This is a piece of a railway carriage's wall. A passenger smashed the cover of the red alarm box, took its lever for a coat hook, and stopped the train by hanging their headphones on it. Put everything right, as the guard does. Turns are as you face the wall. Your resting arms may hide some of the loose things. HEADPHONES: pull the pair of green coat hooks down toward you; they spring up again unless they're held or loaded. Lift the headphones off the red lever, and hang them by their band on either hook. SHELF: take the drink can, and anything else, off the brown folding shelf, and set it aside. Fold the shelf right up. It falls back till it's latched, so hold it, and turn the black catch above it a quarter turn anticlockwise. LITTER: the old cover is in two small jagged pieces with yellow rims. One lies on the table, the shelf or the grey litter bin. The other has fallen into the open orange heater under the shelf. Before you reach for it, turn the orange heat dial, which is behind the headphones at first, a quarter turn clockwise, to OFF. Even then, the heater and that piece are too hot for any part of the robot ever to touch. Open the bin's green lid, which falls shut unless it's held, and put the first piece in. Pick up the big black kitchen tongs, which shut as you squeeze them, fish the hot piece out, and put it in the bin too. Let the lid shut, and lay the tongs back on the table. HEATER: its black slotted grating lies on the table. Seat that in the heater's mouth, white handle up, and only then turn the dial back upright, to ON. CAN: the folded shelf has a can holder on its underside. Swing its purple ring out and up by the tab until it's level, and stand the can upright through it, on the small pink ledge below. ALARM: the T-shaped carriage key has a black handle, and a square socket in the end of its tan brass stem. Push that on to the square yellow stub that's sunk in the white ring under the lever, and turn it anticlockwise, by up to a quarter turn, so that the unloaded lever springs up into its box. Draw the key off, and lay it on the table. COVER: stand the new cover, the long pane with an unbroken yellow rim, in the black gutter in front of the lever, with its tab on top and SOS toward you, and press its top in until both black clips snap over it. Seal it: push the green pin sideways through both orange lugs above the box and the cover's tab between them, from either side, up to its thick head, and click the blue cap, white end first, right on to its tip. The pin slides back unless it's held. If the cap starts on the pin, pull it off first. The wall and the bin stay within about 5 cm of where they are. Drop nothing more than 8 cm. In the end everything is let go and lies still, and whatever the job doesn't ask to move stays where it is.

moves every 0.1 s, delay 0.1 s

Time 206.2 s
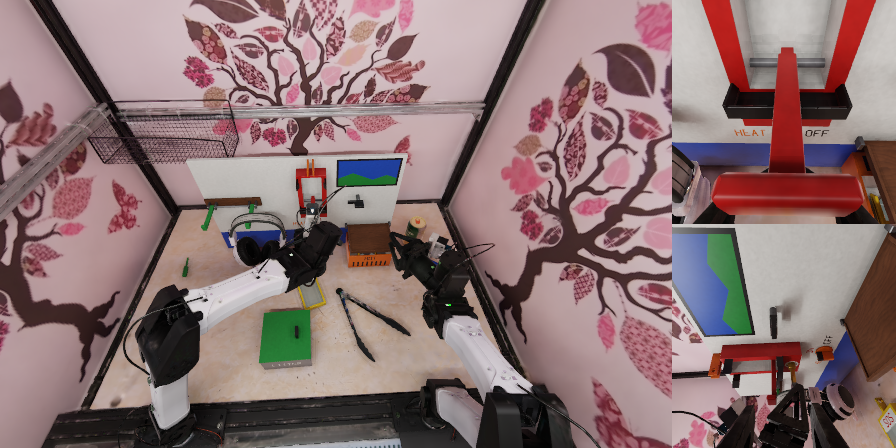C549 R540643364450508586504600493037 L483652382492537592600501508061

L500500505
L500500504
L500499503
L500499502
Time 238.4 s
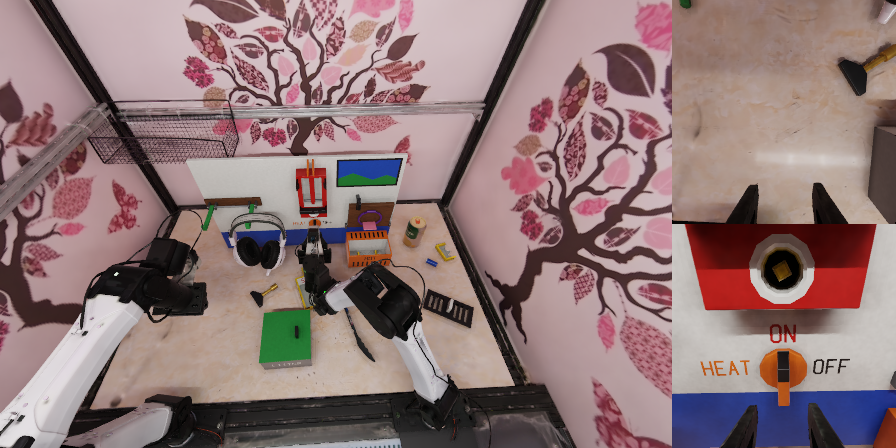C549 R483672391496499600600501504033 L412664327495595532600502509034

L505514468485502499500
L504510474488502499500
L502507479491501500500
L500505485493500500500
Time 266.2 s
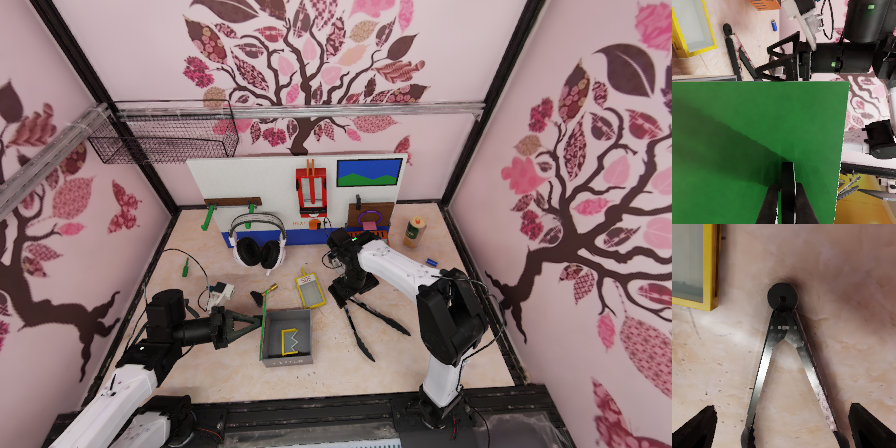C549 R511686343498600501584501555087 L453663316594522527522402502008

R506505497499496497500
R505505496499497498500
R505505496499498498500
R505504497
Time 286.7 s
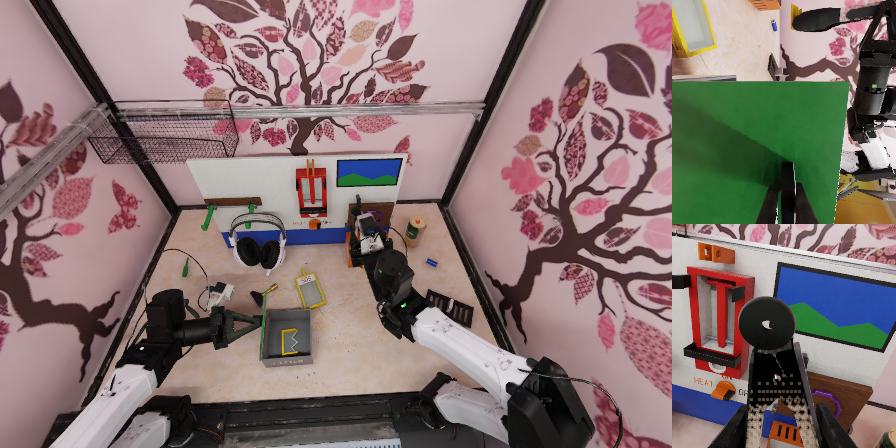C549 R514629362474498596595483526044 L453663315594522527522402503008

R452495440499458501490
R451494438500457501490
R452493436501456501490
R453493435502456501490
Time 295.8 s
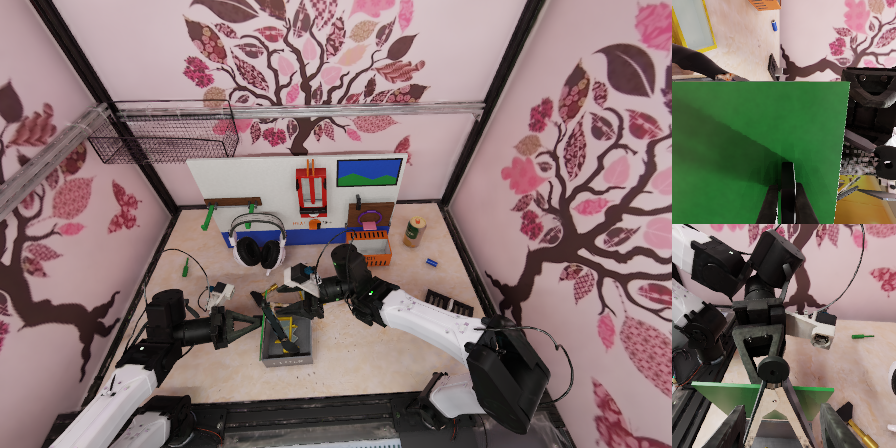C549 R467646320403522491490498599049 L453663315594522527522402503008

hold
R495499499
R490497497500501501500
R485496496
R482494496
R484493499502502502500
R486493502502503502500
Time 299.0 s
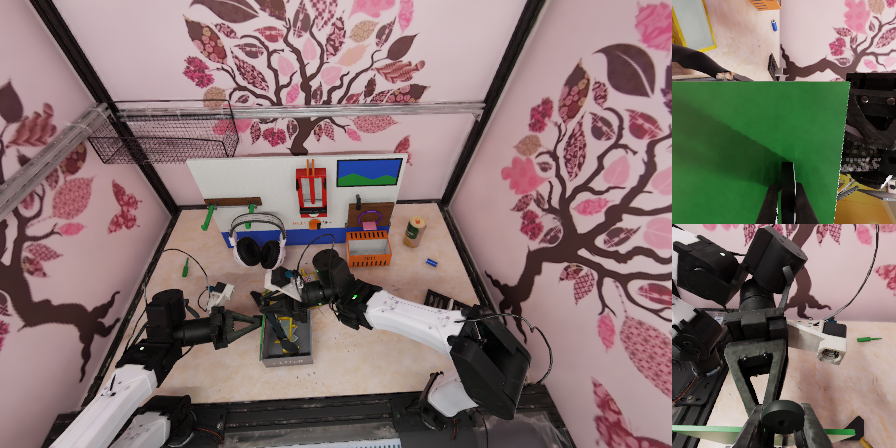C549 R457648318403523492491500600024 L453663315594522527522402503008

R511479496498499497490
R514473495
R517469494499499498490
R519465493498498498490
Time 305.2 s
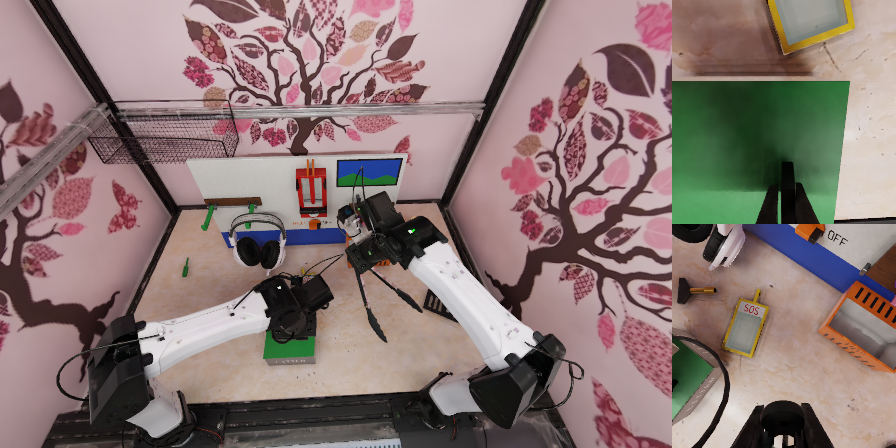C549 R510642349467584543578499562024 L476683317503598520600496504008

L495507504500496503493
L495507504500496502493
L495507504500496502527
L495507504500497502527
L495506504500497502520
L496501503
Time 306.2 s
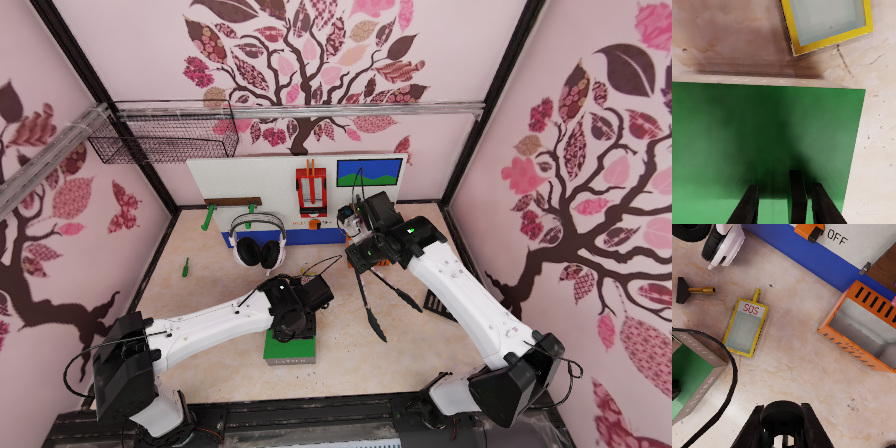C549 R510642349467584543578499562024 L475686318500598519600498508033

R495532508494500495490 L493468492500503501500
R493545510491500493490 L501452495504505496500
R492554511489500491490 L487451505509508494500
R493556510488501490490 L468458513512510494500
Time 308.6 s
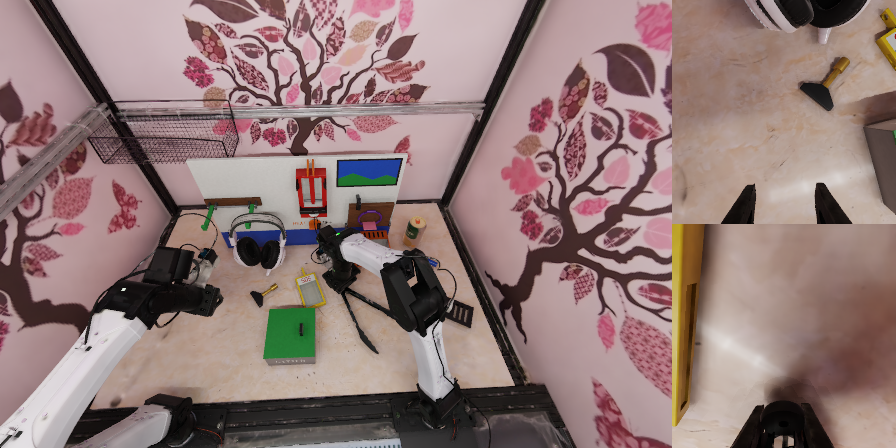C549 R504701357500600501578499562024 L420665333509587548598501479037

R502500498
R501499498
R501499498
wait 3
R501499500500500500520
R501499500499500500520
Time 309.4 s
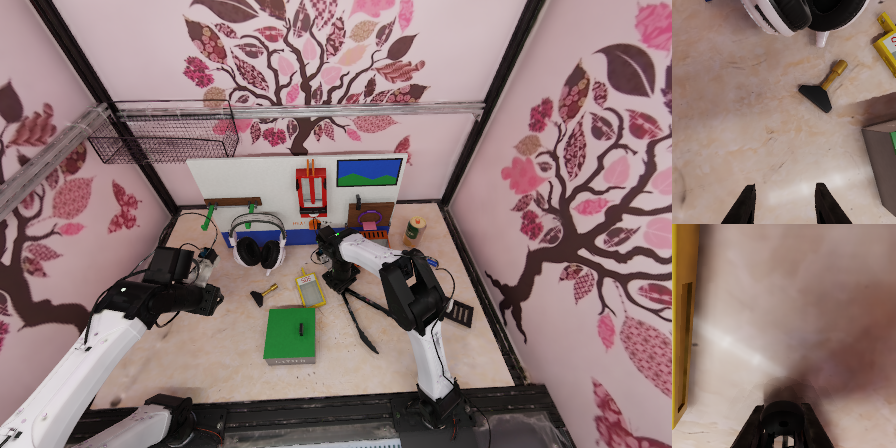C549 R504701357501600501578499562025 L420665333509587549598501479037

R500499499499500500518
hold
R501502498
R501502499
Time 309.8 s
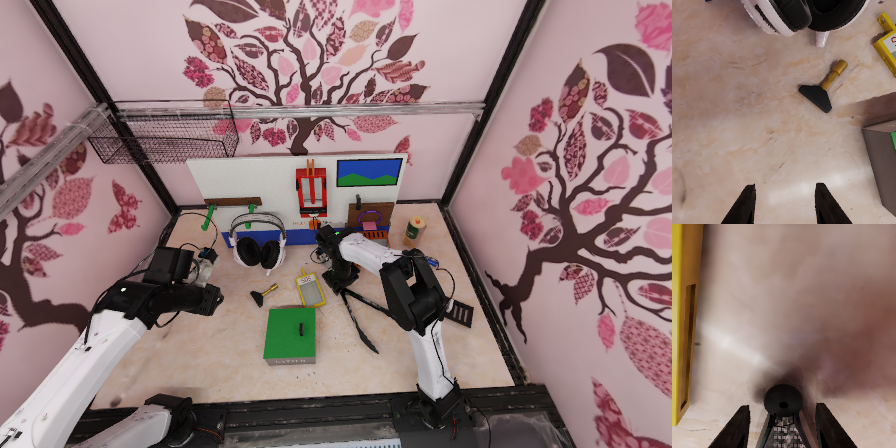C549 R504700357501600501578499562043 L420665333509587549598501479037

R504493494497500499500
R507484489495500497500
R508467494500502499500
R507453501505504502500
R516455511518509506500
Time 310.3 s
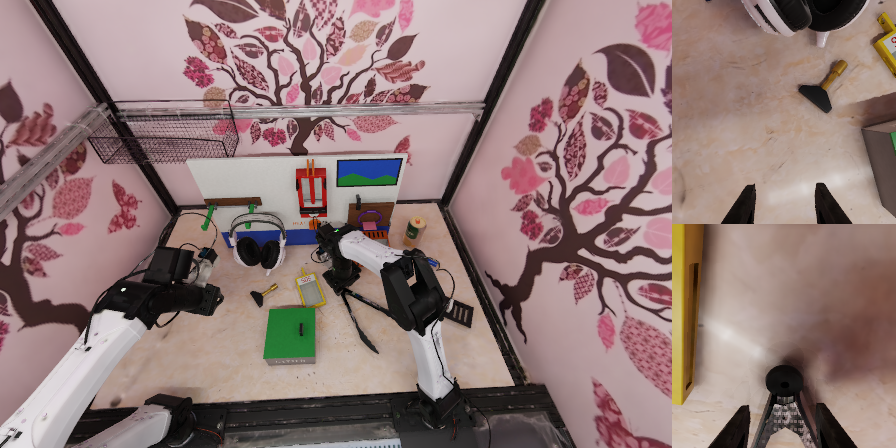C549 R505698356503600498578499562043 L420665333509587549598501479037

R523458521530514510500
R541469515533520509500
R550478512532523507500
R557483509532525506500
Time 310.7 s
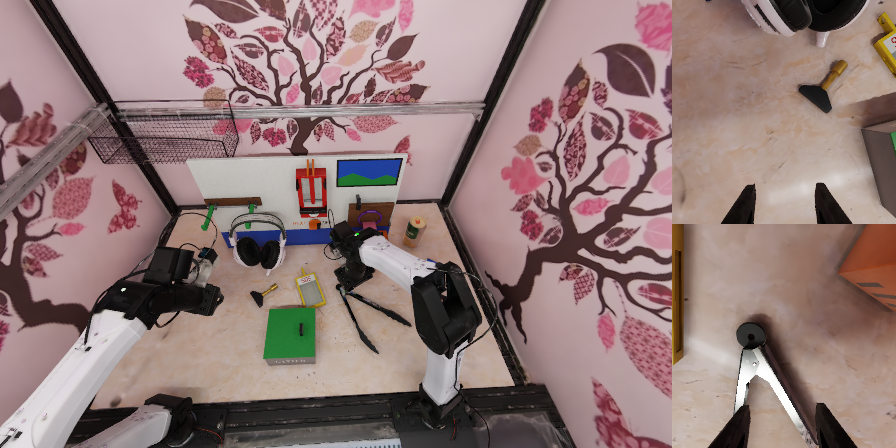C549 R515688354499599516586493551043 L420665333509587549598501479037

R561483507534527506500
R568480504536528506496
R571477504538529506500
R574475504539530505500
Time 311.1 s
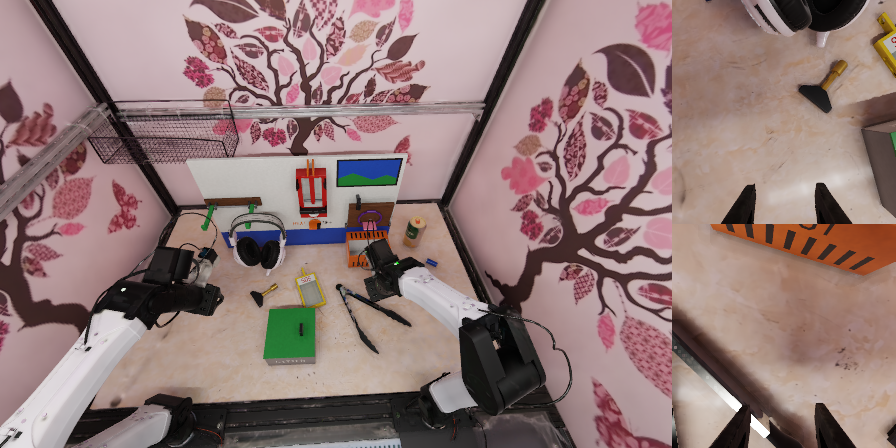C549 R537688349503592540596486524041 L420665333509587549598501479037

R575475503539530504500
R576474501540529503500
R577472500540528502500
R576474497538526500500
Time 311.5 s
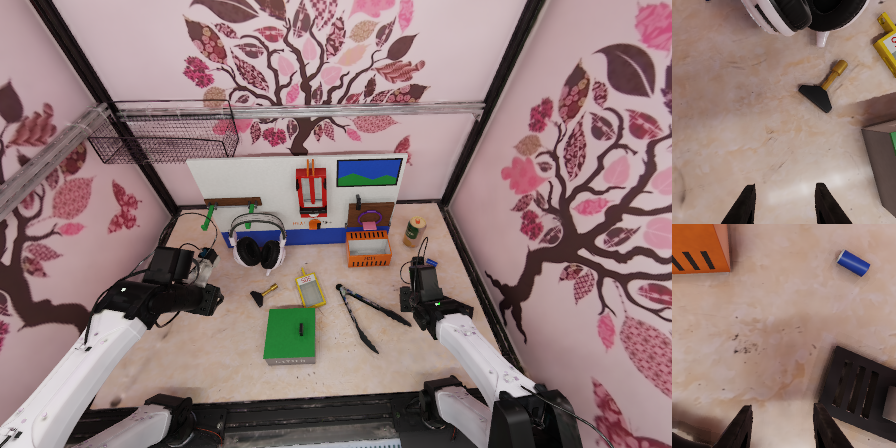C549 R563686344517576562598488487040 L420665333509587548598501479037

R573475495536524498500
R553487493526517499500
R535495492516510499500
R516492501512502499500
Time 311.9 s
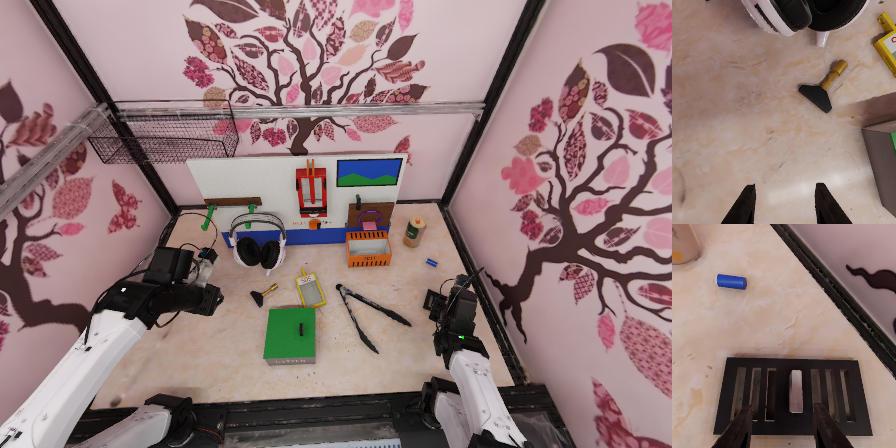C549 R586687337538562569589496455040 L420665333509587548598501479037

R506488507510499498500
R502485510510497497500
R501485510509498496500
R502486509509498496500
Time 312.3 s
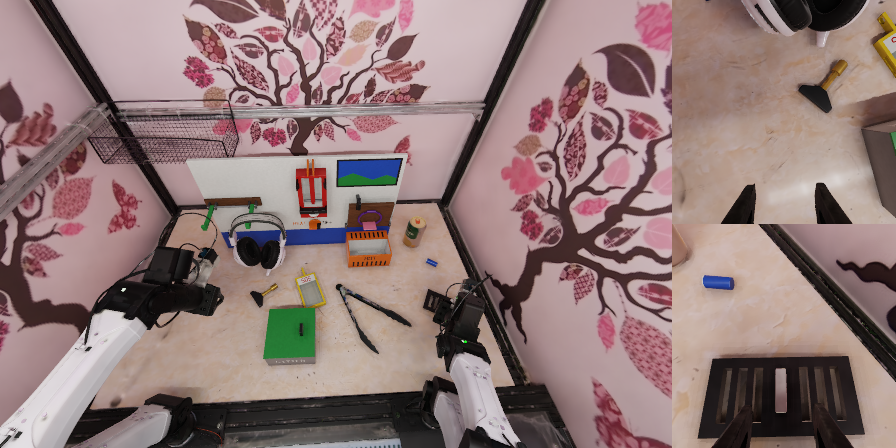C549 R588688336537561570588499453040 L420665333509587548598501479037

R502487508508499496500
R503487507508499496500
R502488506506499497500
R502491505505500498500
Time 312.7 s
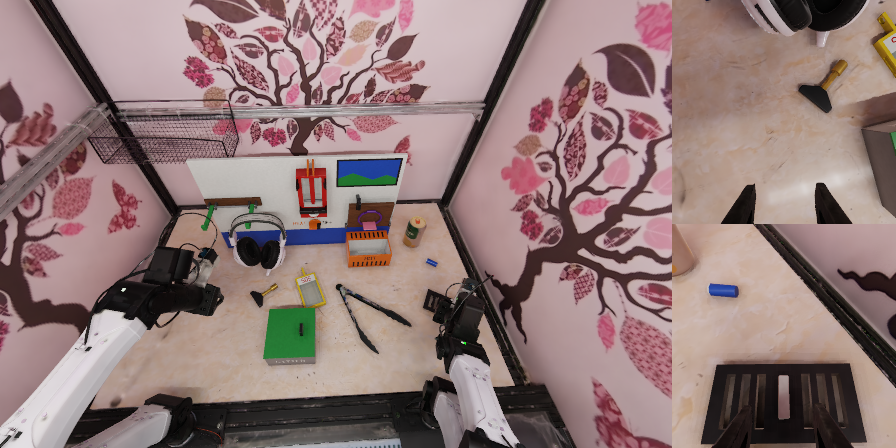C549 R588686337537559572589500454040 L420665333509587548598501479037

R501495503
R501498501
hold
R500502499
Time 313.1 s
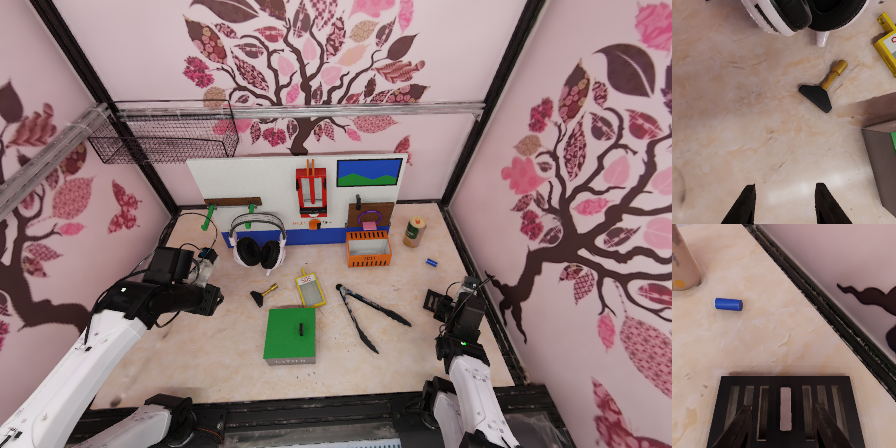C549 R588684339538554575589500455040 L420665333509587548598501479037

R500502499
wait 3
R504495507505500497500
R507489516511500495500
R509495519512500495500
R509503520511500496500
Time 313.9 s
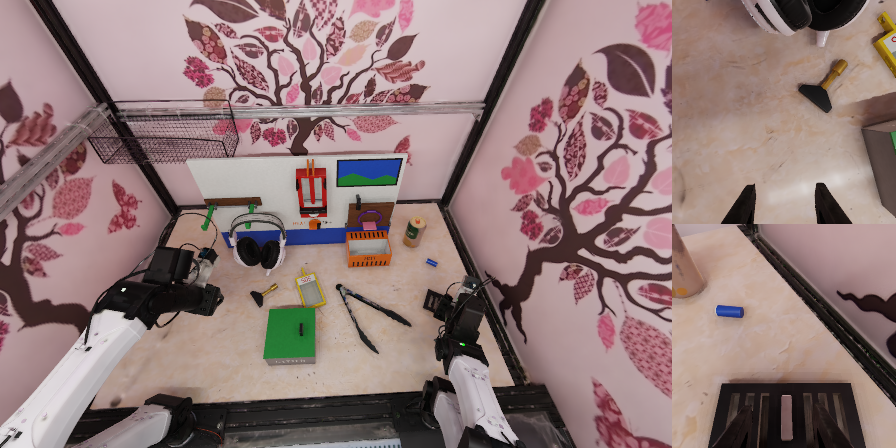C549 R589684341539550577589501455040 L420665333509587548598501479037

R508510515507500497500
R507508513506500497500
R506500511506500497500
R504496509506500498500
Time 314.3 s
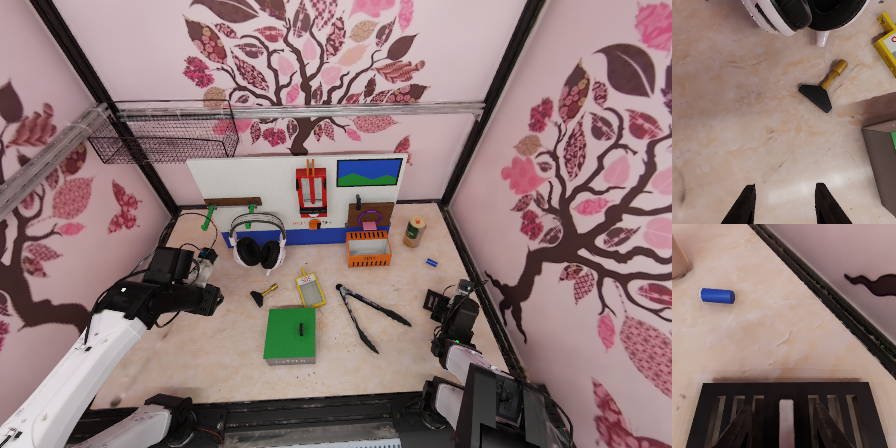C549 R590693343539552576589500454040 L420665333509587548598501479037

R502499505503500499500
R501505501500500500500
R500508499498500500500
R500508498497500501500
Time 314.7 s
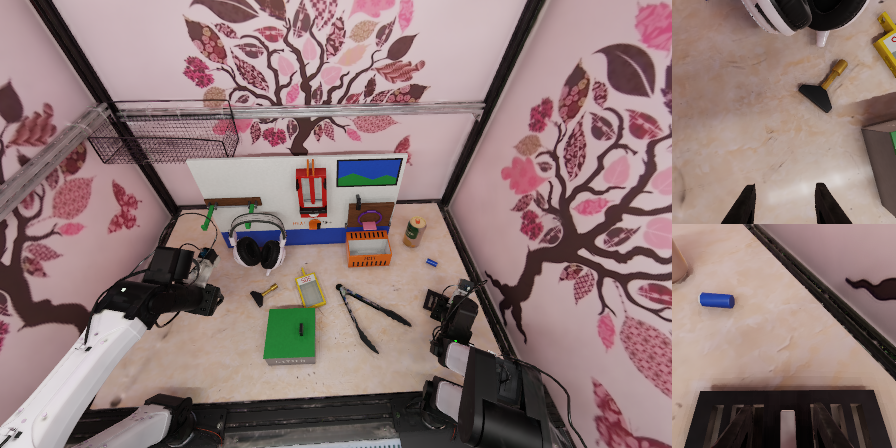C549 R591694344539551577589500454040 L420665333509587548598501479037

R500508498
R500508498497500501500
R500510498497500501500
R500507499
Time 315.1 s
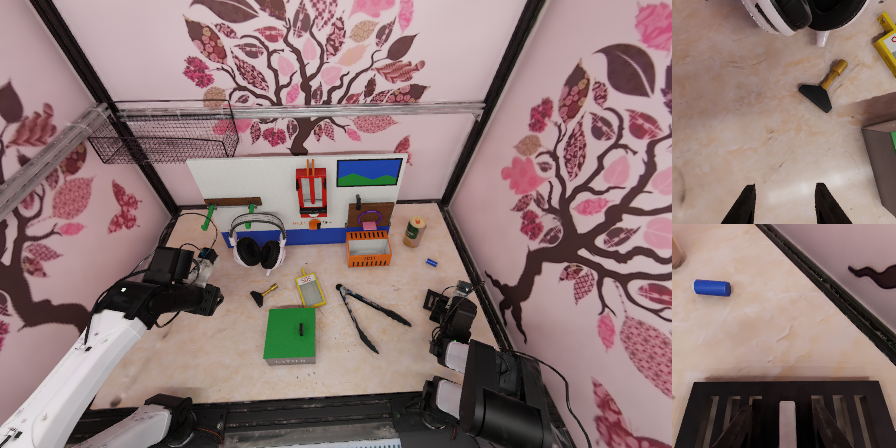C549 R590697343539553575589500454040 L420665333509587548598501479037

R500504499
hold
hold
hold
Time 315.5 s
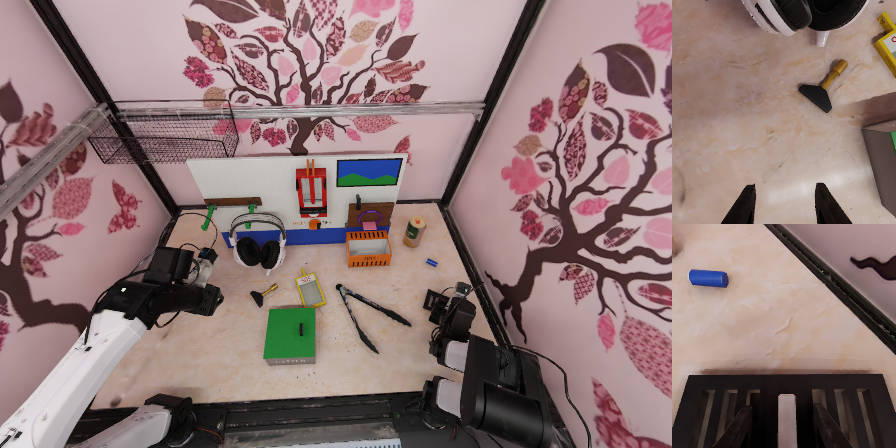C549 R590698343538555574589500454040 L420665333509587548598501479037

hold
R501499501500500500460
R501500500500500500460
R501500500500500500484
R500500500499500500492
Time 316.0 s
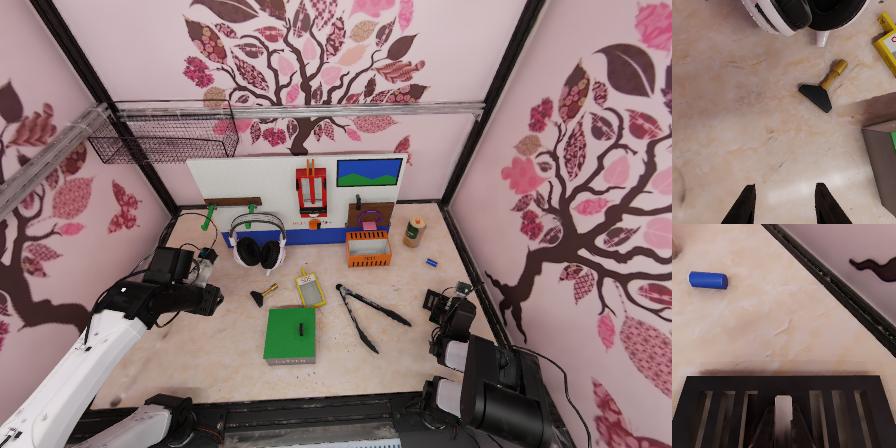C549 R590698343539555574589500454009 L420665333509587548598501479037

R500500501500500500492
R499500501500500500492
R496506492492500503492
R493512484485500506492
R494498485485500506492
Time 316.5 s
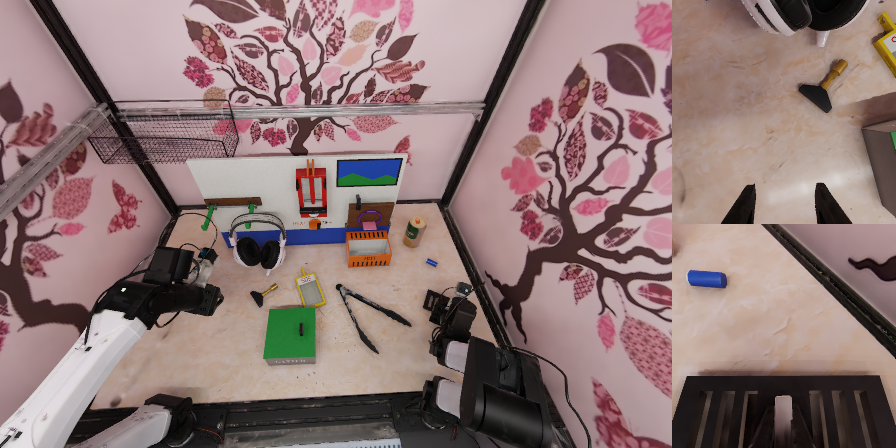C549 R590698342538556573589499454009 L420665333509587548598501479037

R495486490487500505492
R488466503494497502492
R481452515499495499492
R462454526503490498492
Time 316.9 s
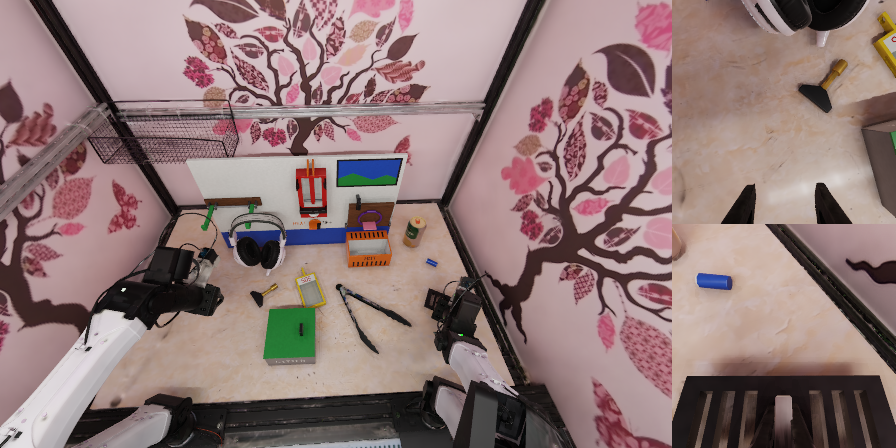C549 R588690342536561571590498456009 L420665333509587548598501479037

R449460532505488499492
R440471531504487500492
R440474530503488500492
R440473530504489501492
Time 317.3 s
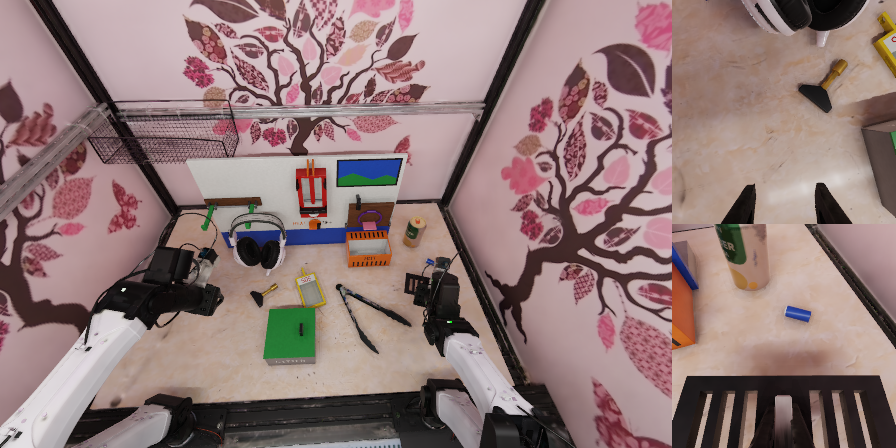C549 R569679351521557579597498475009 L420665333509587548598501479037

R440472531504490501492
R439472531504490501492
R439472531504489501492
R446473536505491502492
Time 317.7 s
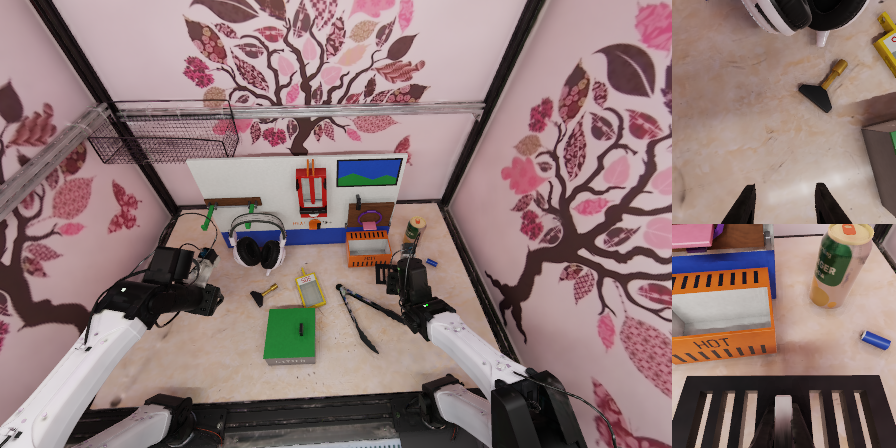C549 R549675359507557582600498492009 L420665333509587548598501479037

R453474542507492503492
R470481547507496503492
R480485549508498503492
R488490550507499503492
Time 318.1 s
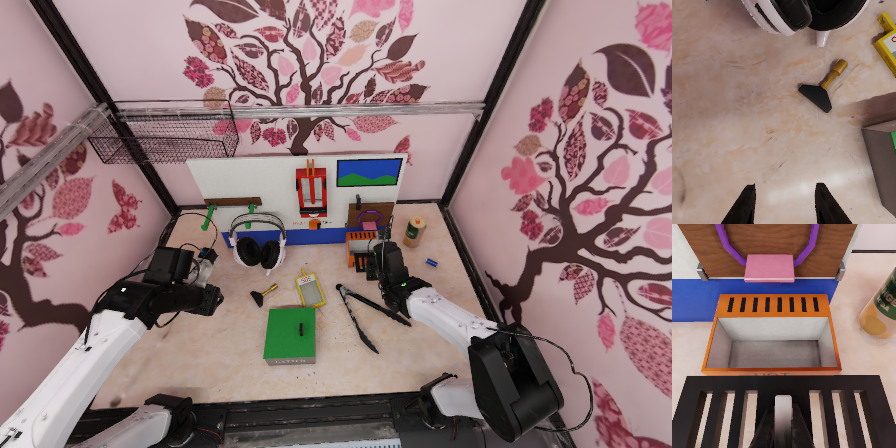C549 R532673371498557582600499504009 L420665333509587548598501479037

R492492550507499502492
R497493544506500501492
R497493537505500501492
R496488525505499501492
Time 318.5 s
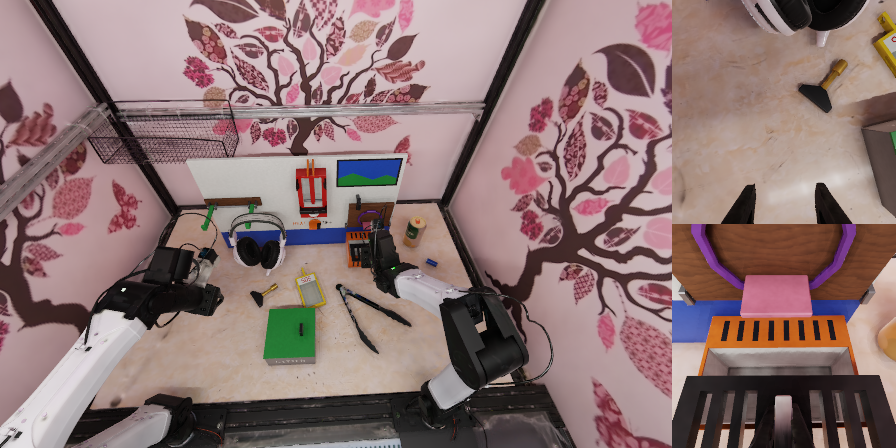C549 R531678383498558581600499504009 L420665333509587548598501479037

R496484518505499501492
R496483512506499501492
R497483511506500502492
R497485510505500502492
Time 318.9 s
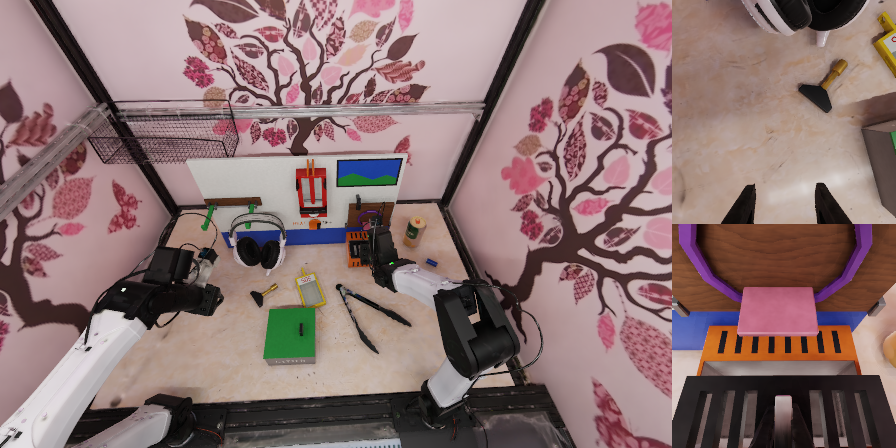C549 R530678386497558581600499504009 L420665333509587548598501479037

R497485510505500501492
R498487509504500501492
R499491506503500501492
R500497503
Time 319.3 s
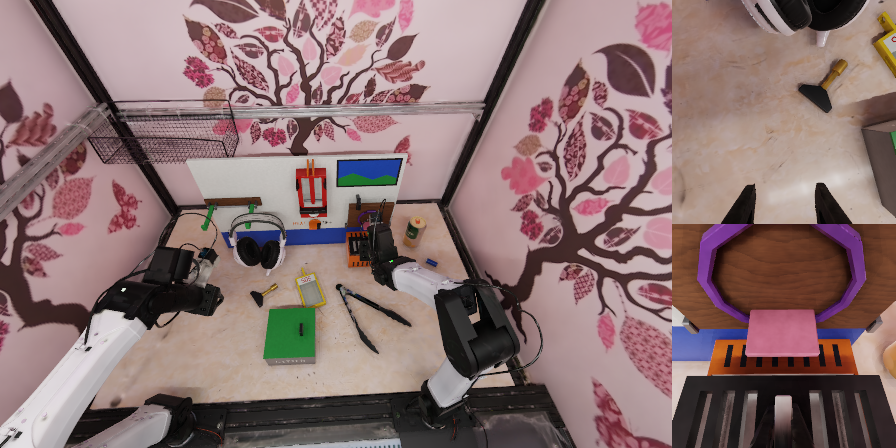C549 R530675387497555583600500504009 L420665333509587548598501479037

R500500500
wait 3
R499502503
R499504506501500501492
R499508509
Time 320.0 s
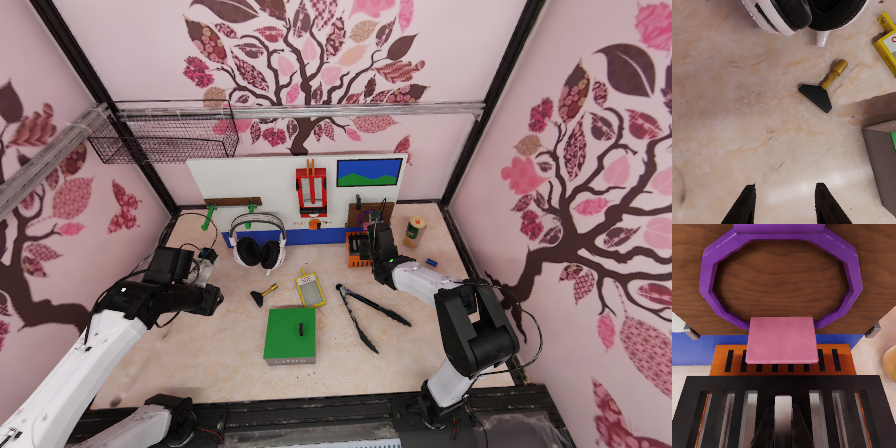C549 R529674389497554584600500504009 L420665333509587548598501479037

R499510510
R500510508
R499508505
R500506502
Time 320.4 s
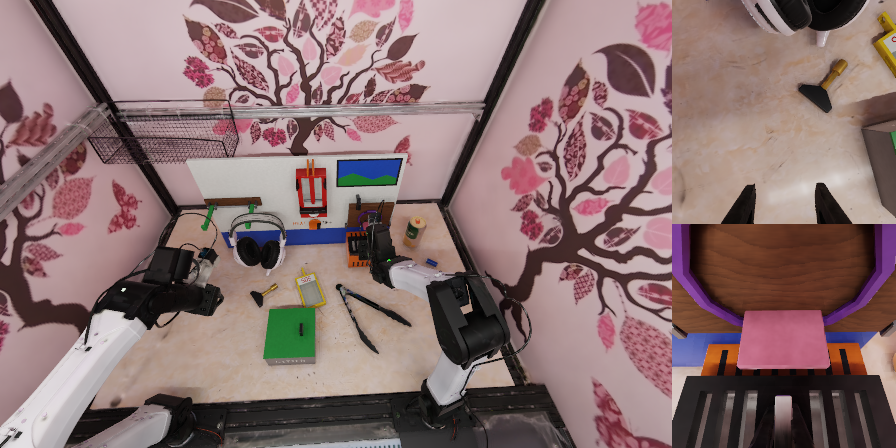C549 R529679391496555583600500504009 L420665333509587548598501479037

R500506499
R501510496
R502515493498500499492
R503519491496500499492
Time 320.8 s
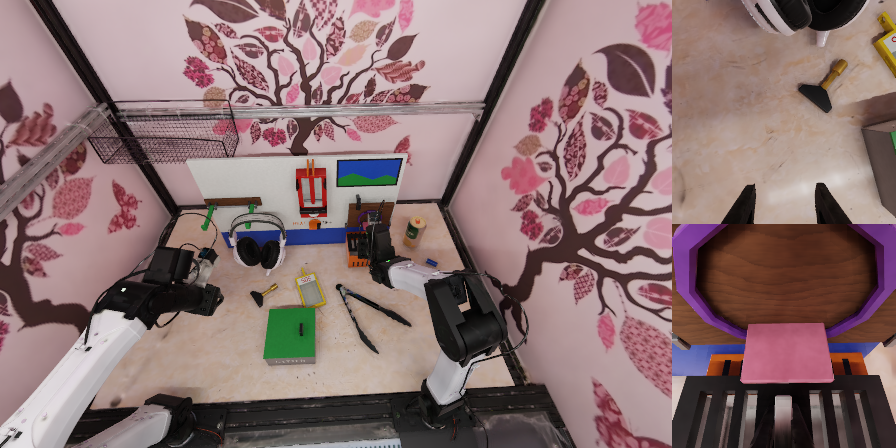C549 R529678392496552585600501504009 L420665333509587548598501479037

R503520490495500499492
R502518490496500499492
R502516491496500499492
R502514492496500499492
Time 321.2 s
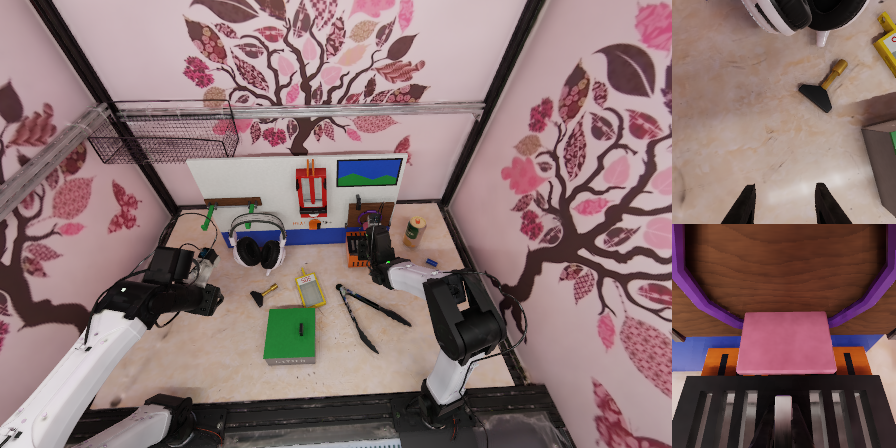C549 R529680392496553585600501504009 L420665333509587548598501479037

R502513492497500499492
R502512492497500499492
R502513492497500499492
R502512493496500499492
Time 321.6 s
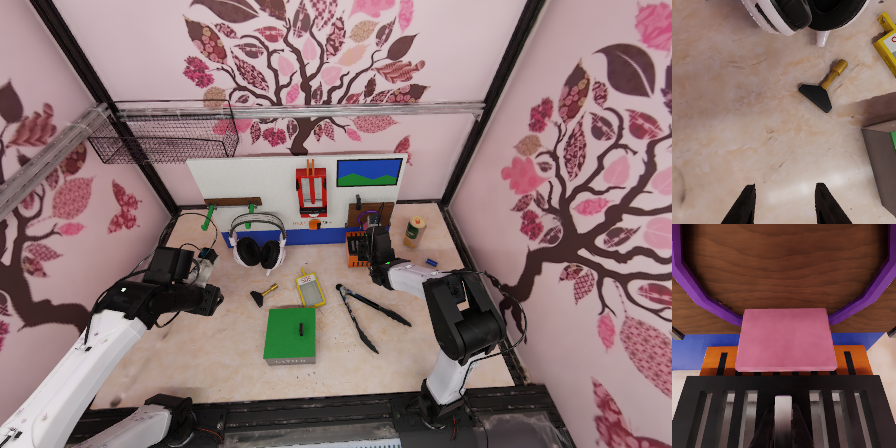C549 R529680391496553585600501505009 L420665333509587548598501479037

R502512493496500499492
R502512493496500499492
R502511493496500499492
R502511493495500499492
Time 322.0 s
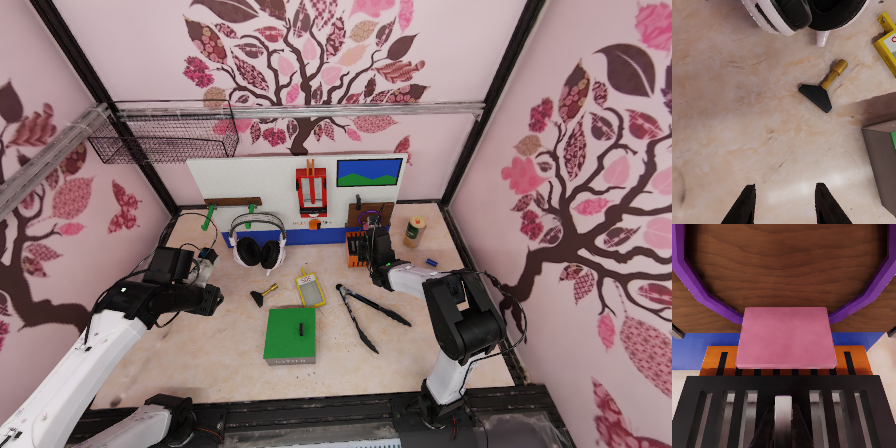C549 R529680391496552586600500505009 L420665333509587548598501479037

R502511494495501499492
R502511494495501499492
R502510494495501499492
R503510494495501500492
R503510494495501500492
R502510494495501499492
R501510494495501500492
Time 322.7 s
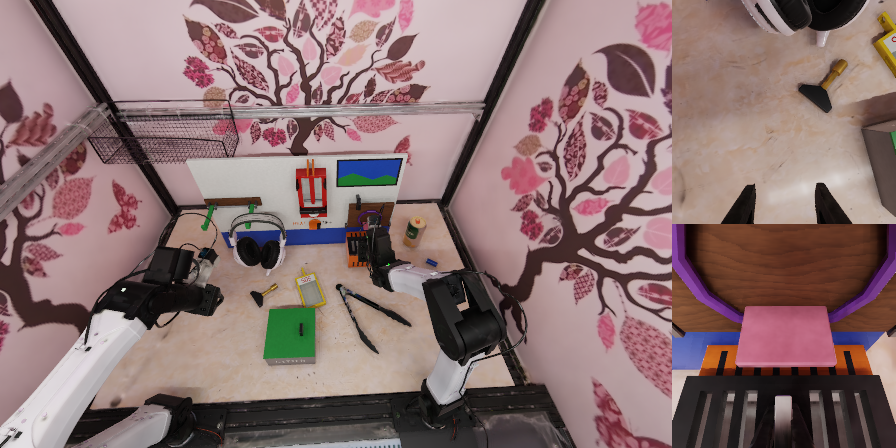C549 R529681391496552585600500505009 L420665333509587548598501479037

R501506497
R502506497
R501506497498500500528
R500506497498500500528
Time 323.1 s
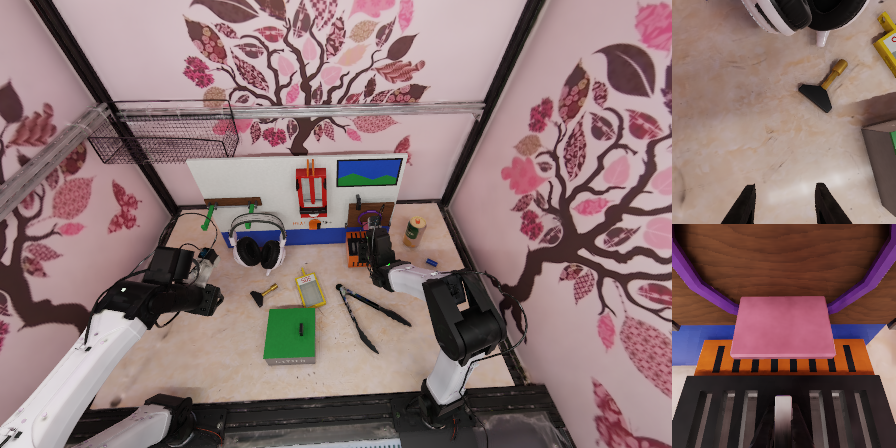C549 R529682390496554584600500504012 L420665333509587548598501479037

R500502499499500500520
R500499502
R500499502
R500499502
R501497495500500499500
R501496488498500498500
R501486476501500499500
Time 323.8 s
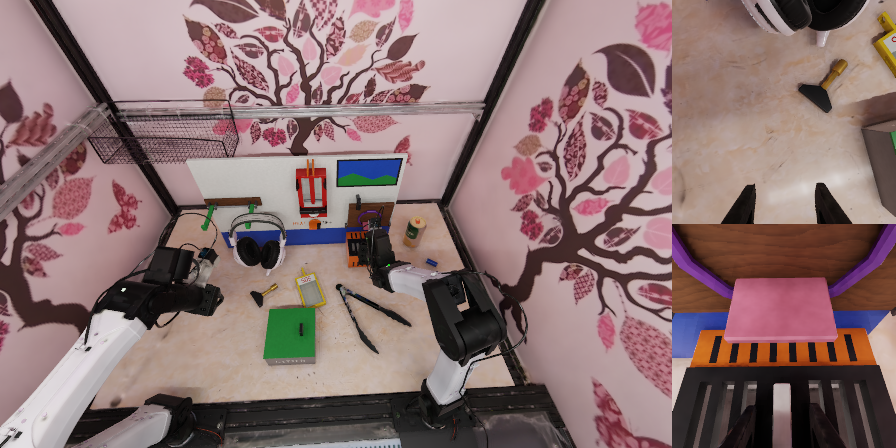C549 R530683389496556583600501504035 L420665333509587548598501479037

R502475467504500499500
R500463471514499501500
R498451482524499503500
R497445497531500505500
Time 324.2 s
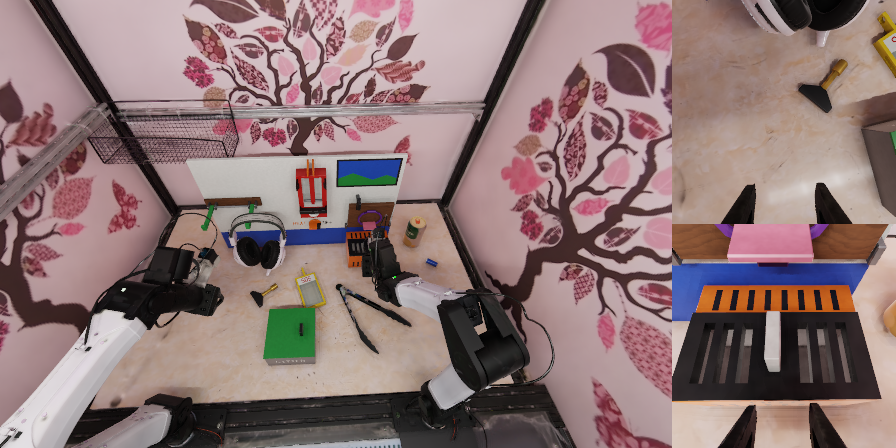C549 R532684376497560580600499504035 L420665333509587548598501479037

R495436509536501506500
R493428519541501507500
R492423523544501507500
R492427529543501506500
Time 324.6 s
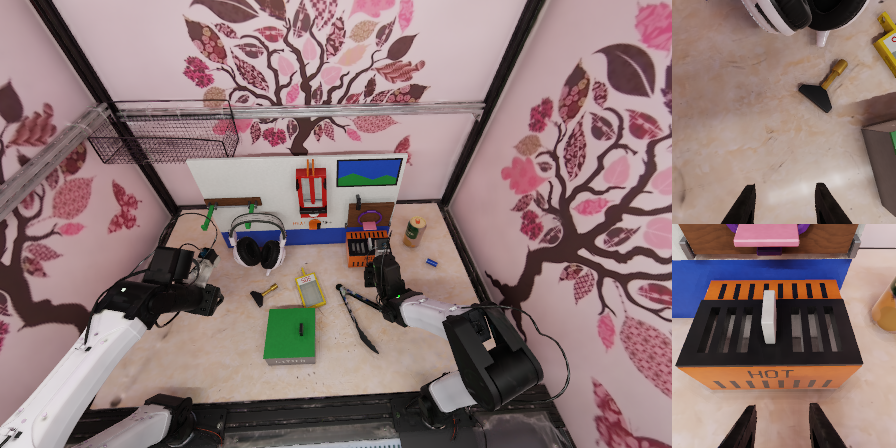C549 R533682371497549587600500504035 L420665333509587548598501479037

R491434533540501505500
R492453531530501501500
R493465527522500499500
R494460522520500500500
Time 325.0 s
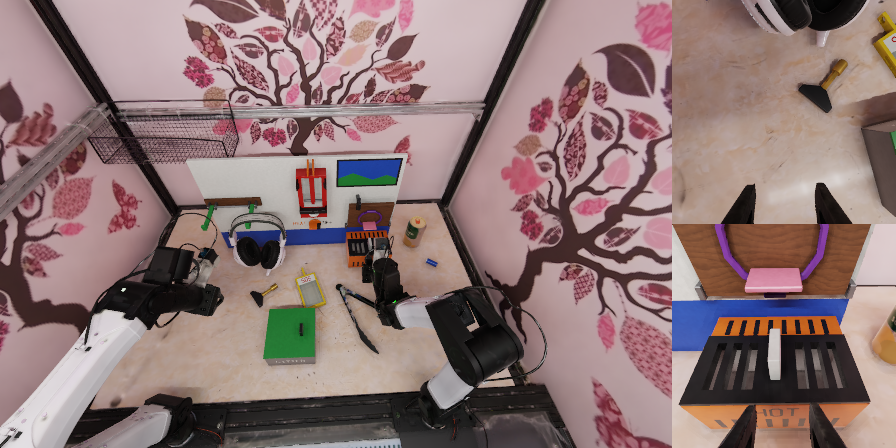C549 R532681376497535594600499504035 L420665333509587548598501479037

R494453520520500502500
R494446519521500503500
R494445519521500504500
R494447518521501504500
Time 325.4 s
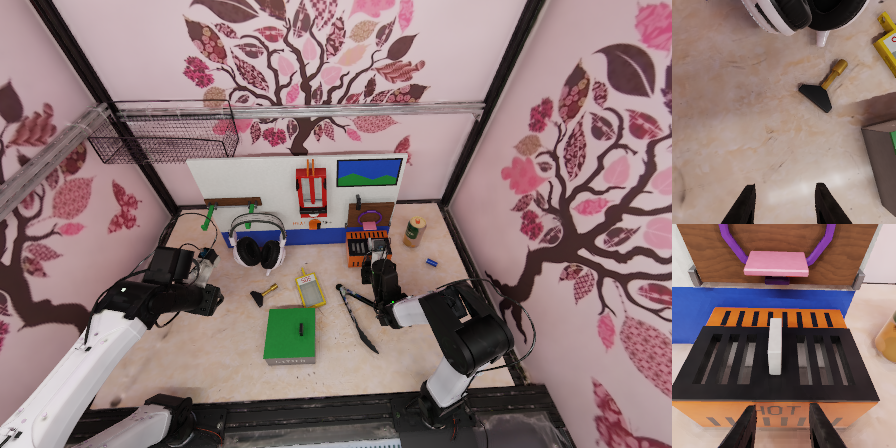C549 R531684377497535594600497504035 L420665333509587548598501479037

R494447518521501504500
R495451516519501504500
R496462510515500504500
R497472506512500504500
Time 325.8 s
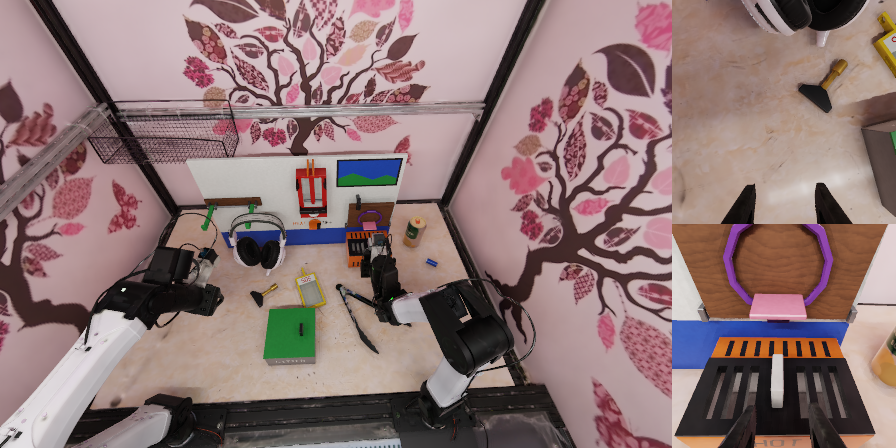C549 R531677380498527596600497503035 L420665333509587548598501479037

R497478503509499503500
R498483502507499503500
R498488501505499502500
R499492500503500502500
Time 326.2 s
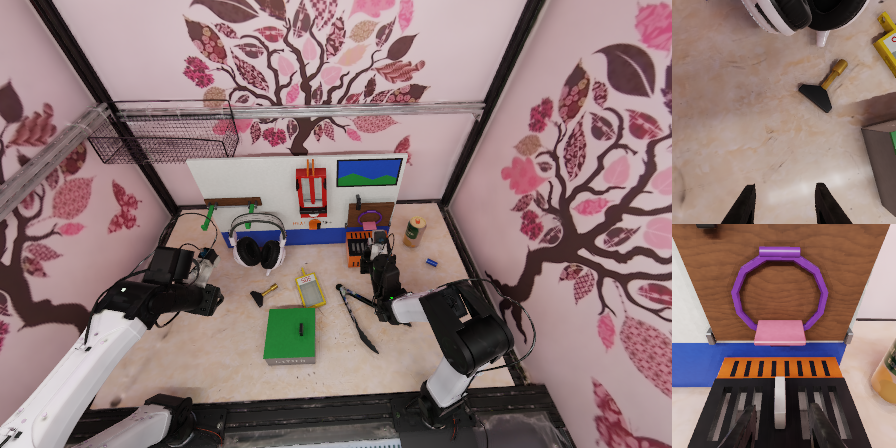C549 R530672381497520598600499503035 L420665333509587548598501479037

R499495500
R499498499
hold
hold
